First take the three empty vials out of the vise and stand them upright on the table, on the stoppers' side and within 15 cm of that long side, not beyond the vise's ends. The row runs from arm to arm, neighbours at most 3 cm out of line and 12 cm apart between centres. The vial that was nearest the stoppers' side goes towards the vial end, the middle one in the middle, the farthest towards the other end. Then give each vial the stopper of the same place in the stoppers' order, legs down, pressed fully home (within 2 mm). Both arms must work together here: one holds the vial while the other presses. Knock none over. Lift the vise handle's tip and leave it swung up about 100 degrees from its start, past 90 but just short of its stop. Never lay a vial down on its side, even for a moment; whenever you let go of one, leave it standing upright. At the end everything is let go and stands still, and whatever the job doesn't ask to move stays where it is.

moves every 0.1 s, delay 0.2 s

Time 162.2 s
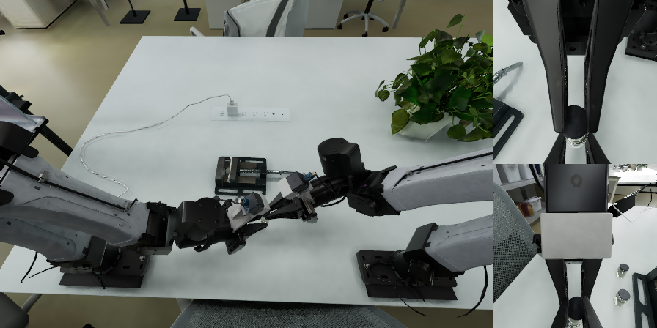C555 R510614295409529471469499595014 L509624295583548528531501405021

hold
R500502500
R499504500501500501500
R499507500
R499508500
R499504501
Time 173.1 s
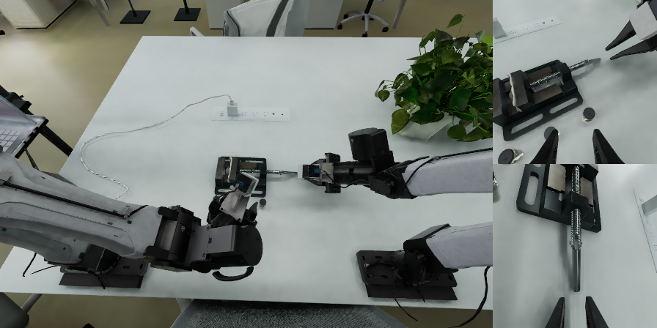C555 R540632333433563538504452588021 L499615306542553573586503448036

L456486507491502509500
L456486506491503509500
L455488506491503510500
L455488506491503510500
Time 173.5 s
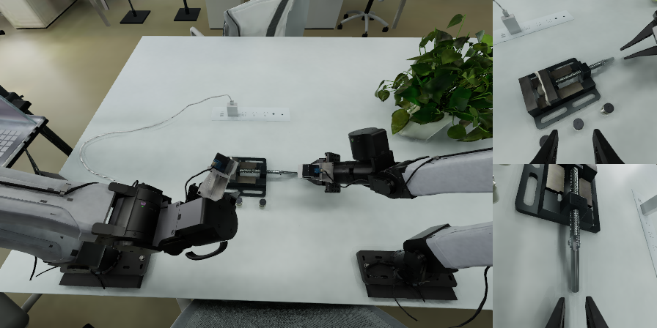C555 R540632333433563538504452588021 L487609310539561569586503449036

L458489504491504510500
L464489502492505508500
L474490500493505506500
L484487501496504503500
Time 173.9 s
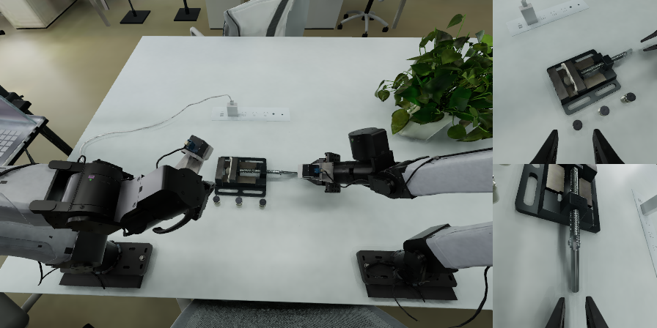C555 R540632333433563538504452588021 L473605313534570563586504449036

L491483503498502500500
L495480505
L497479506500500496500
L498480506501500495500
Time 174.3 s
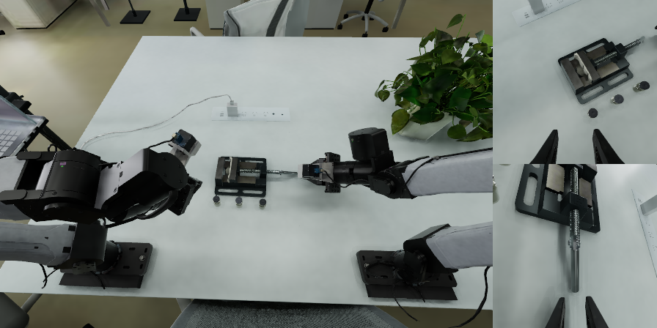C555 R540632333433563538504452588021 L468604314531574560585506448036

L499481505501500495500
L500481505501500495500
L500480506501500495500
L501480505502500495500
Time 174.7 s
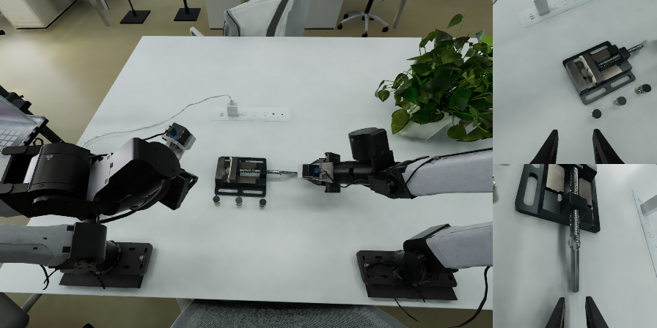C555 R540632333433563538504452588021 L466602315531574560586505450036

L502482504502501495500
L503484502502501495500
L503485502502501496500
L503486502501501496500
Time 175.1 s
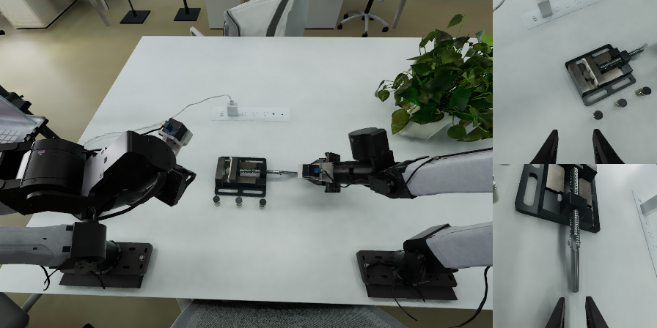C555 R540632333433563538504452588021 L466601316531573560587504450036

L504486502501501496500
L504488502501501496500
L503492501501501497500
L501497500
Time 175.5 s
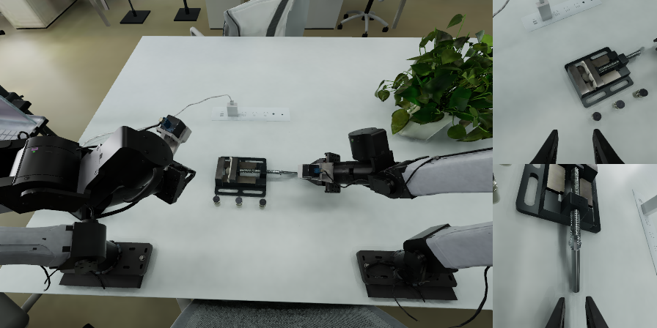C555 R540632333432564538504452588021 L466598317533572561587502450036

hold
hold
hold
hold
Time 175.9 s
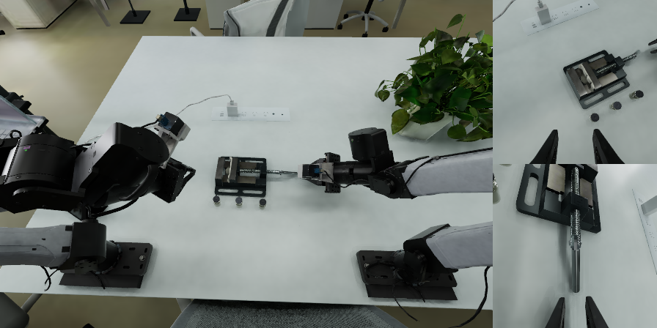C555 R540632333432564537504452588021 L466597316534572561586502449036

R494503505501501500500
R490505508
R490504511503502500500
R491502512503503501500
R492500512504504501500
R492501511503504501500
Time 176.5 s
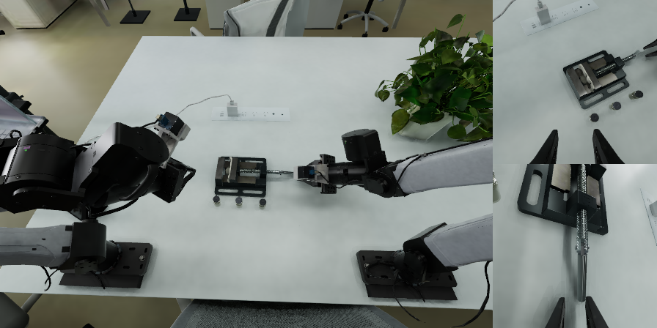C555 R538635333432565536502453588021 L466597316535572561586501449036

R493501510502503501500
R494502509502503501500
R494502508502503501500
R494502506501502500500
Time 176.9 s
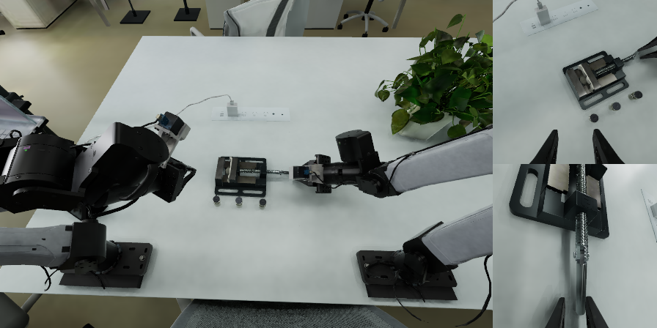C555 R535637335432564536502453588021 L467597316535571561586501449036

R496500506
R499500506501503500500
R501500504501503500500
R501500503501503500500
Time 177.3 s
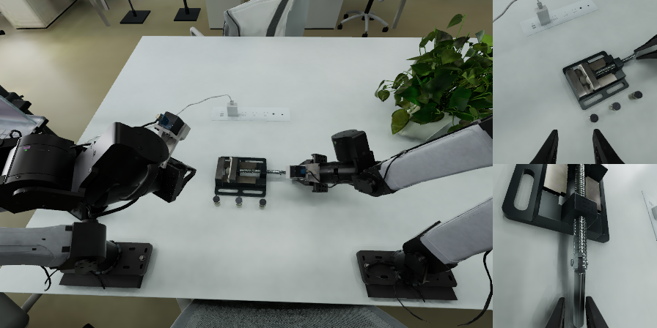C555 R534637335432564535502453588021 L467597316535571561586501449036

R501500503501503500500
R501500503501503500500
R501500502
hold
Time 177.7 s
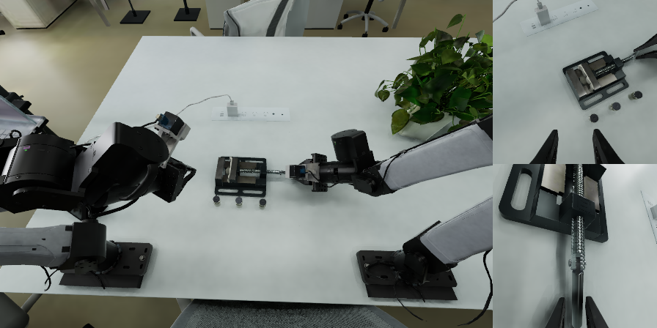C555 R534637336432564537503452588021 L467597316535571561586501449036

R501502499
R501502498
R501502498
R501502497
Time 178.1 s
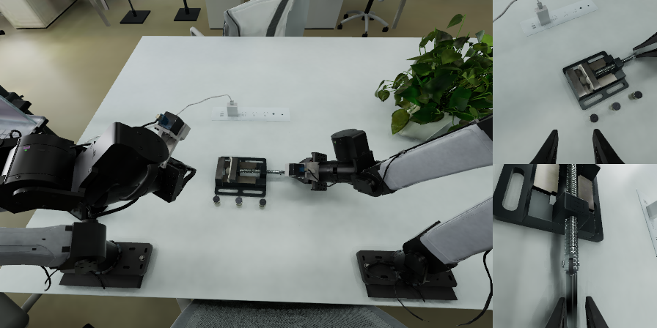C555 R533637337433563538504451587021 L467597316535571561586501449036

R501502498
R501502498
hold
hold
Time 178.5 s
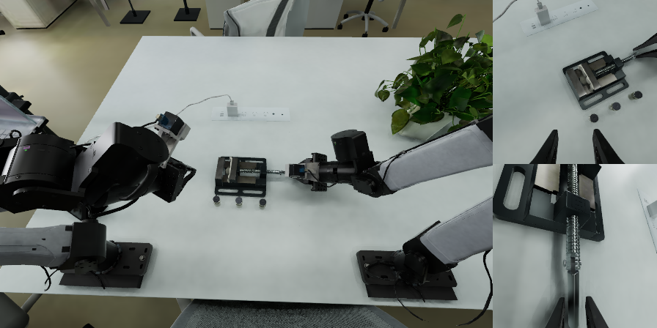C555 R534637337433563538504452588021 L467597316535571561586501449036

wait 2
R500501499500500500495
R500500499500500500495
R500500500500500500495
R499499501500500500495
R499499501500500500495
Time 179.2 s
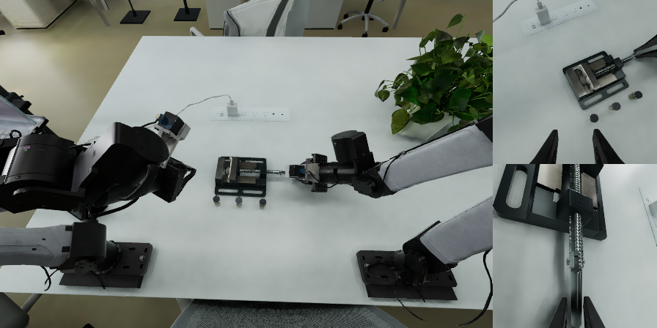C555 R534638336433564538504452588016 L467597316535571561586501449036

R499499501500500500495
R499499501500500500495
R500499501500500500495
R500499500500500500495
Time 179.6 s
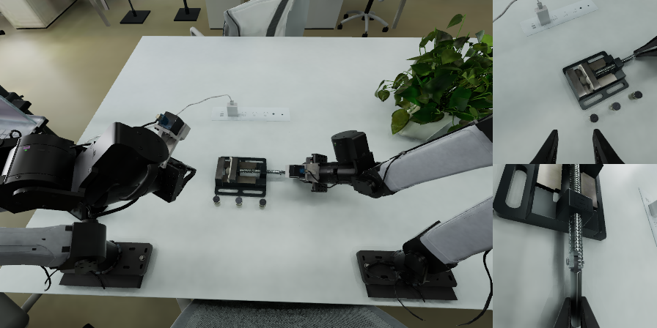C555 R534638336433564538504452588010 L467597316535571561586501449036

R499500500500500500495
R500499500500500500495
R501498499499500500509
R502497497
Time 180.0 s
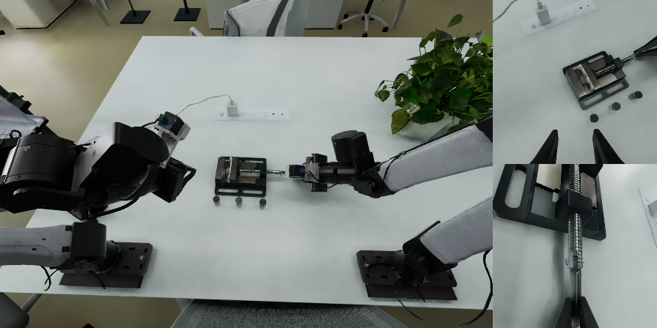C555 R534638336433564538504452588010 L467597316535571561586501449036

R503494495
R505491492
R505488491499500500500
R504487491
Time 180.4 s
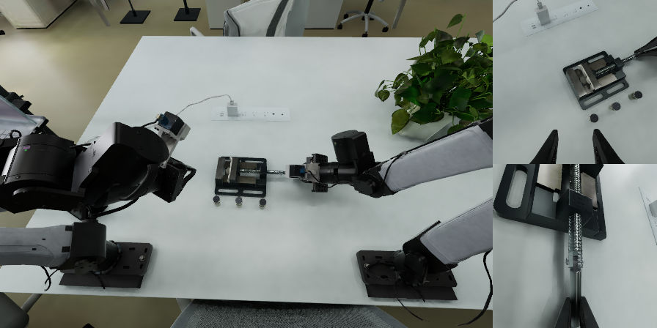C555 R534637335434565538504453588010 L467597316535571561586501449036

R504488491499501498500
R504489491499503496500
R508494491499507489500
R511499493498510483500
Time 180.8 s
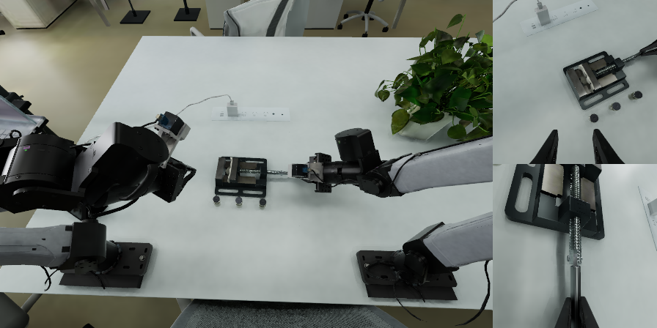C555 R536634333436566538505454589010 L467597316535571561586501449036

R512500494497513478500
R514501496497514475500
R514500495497515472500
R514500495497516471500
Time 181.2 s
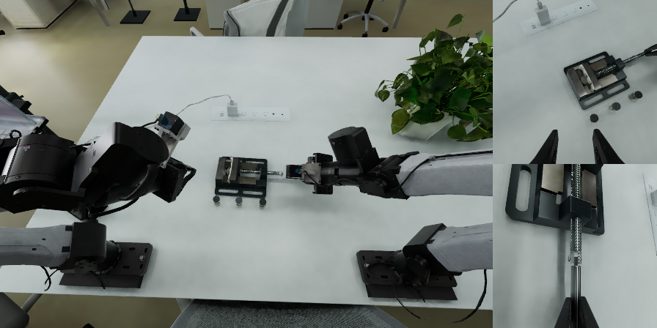C555 R536631331451576543505454588010 L467597316535571561586501449036

R513499495498516470500
R513499495498516470500
R513499495498515470500
R512498495498515470500
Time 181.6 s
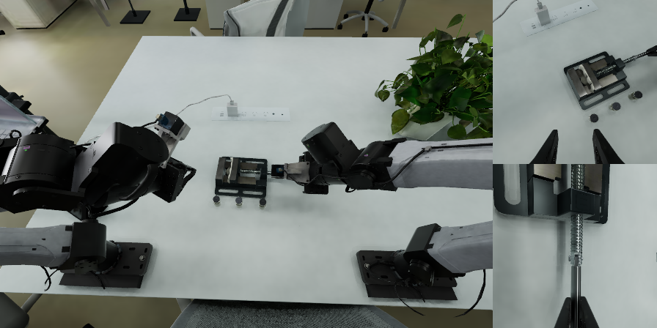C555 R535629330478586546504454589010 L467597316535571561586501449036

R511497494498515471500
R511496494498515471500
R510496494499514472500
R509495494499514472500
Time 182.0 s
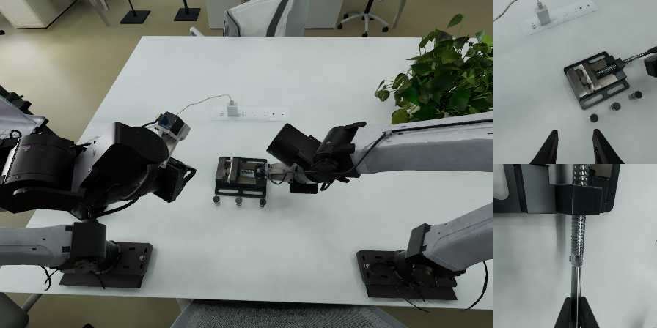C555 R534627329508589546503454589010 L467597316535571561586501449036

R509495494498513472500
R508494494498513473500
R504495497499510480500
R502496499500507486500
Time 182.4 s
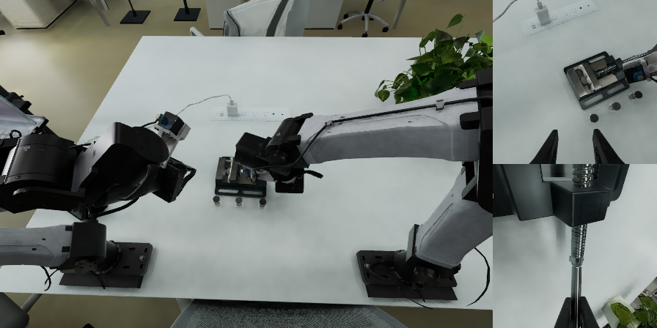C555 R532625328536584541503455589010 L467597316535571561586501449036

R500497500500504492500
R497498502501503495500
R495498503501502497500
R493498504502502497500
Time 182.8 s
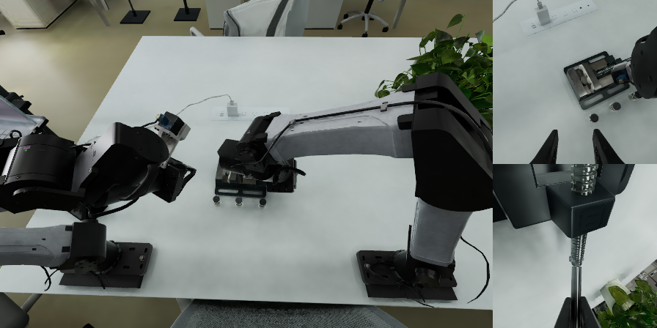C555 R531624328546580538504455589010 L466597316535571561586501449036

R490498505
R489498506
R490498506
R490498506503499502500
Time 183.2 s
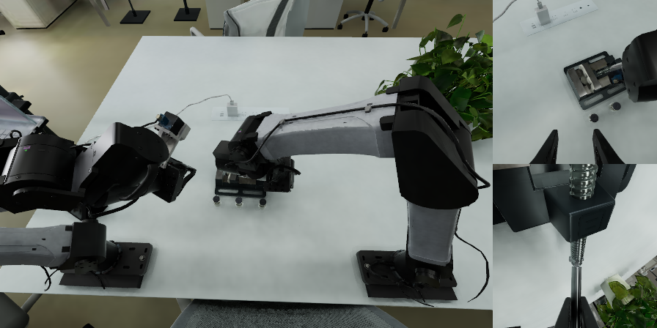C555 R530624328551578536505456589010 L466597316535571561586501449036

R491499506503498502500
R491499506503498502500
R491499506503498502500
R491499506503498502500
R492499506503498502500
R493499505502498502500
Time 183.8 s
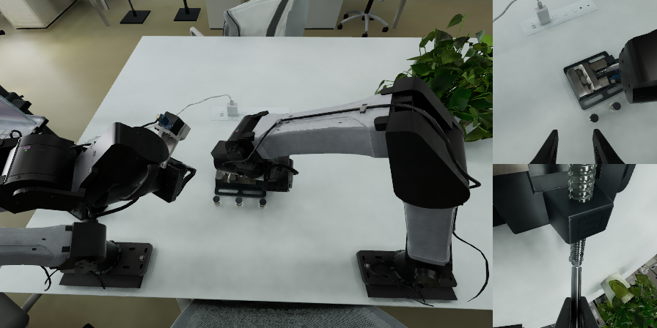C555 R529624328551578536506455589010 L466597316535571561586501449036

R496499503
R497499503
R498500502
R499500502
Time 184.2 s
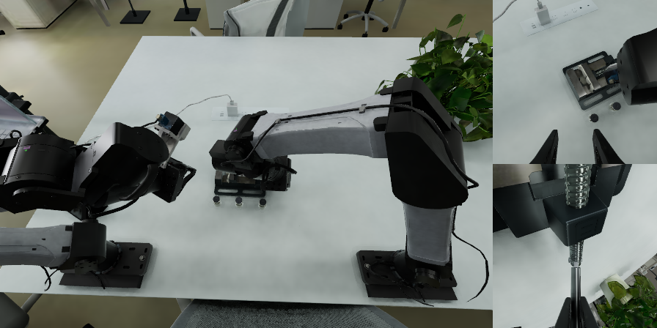C555 R528623328550578537505454589010 L466597316535571561586501449036

hold
hold
hold
hold
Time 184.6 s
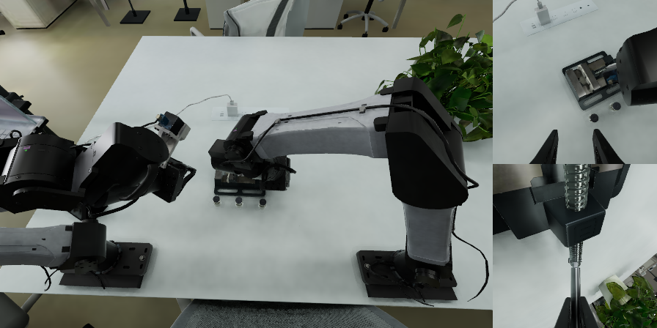C555 R528623329549578538505454589010 L466597316535571561586501449036

R501500500500501499520
R501500500500501499520
R505499498499501498512
R511500495498501495500
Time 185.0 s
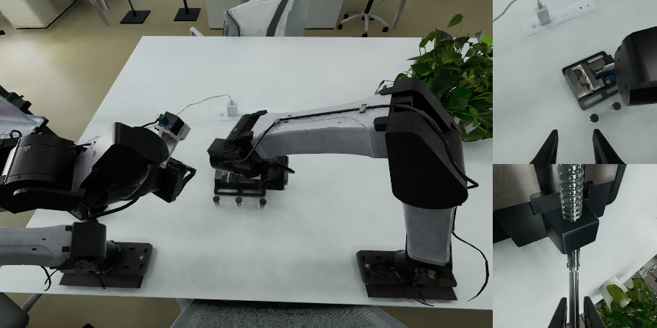C555 R525623331545579541507452587029 L466597316535571561586501449036

R512501494497501494500
R512501494497501494500
R511501495498501495500
R508501496498501497500
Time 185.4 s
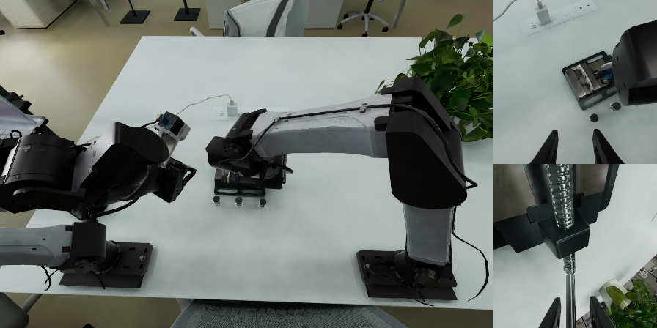C555 R525623330547579540506452588029 L466597316535571561586501449036

R505495493499501497500
R501488490499501497500
R494480488500500501500
R486474488502498507500
